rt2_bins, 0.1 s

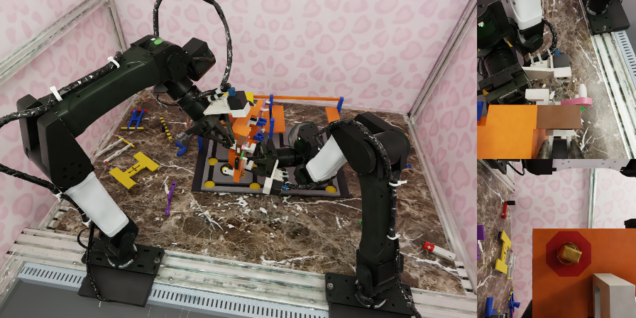R 243 39 164, -31 95 5, -2 -6 100, 31. L 200 60 279, -14 -66 -74, -98 21 0, 17. Camera -278 -32 746, 67 10 -74, 15 -99 0

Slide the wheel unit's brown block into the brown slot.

0 128 128 128 128 128 128 255 125 128 128 128 130 127 255
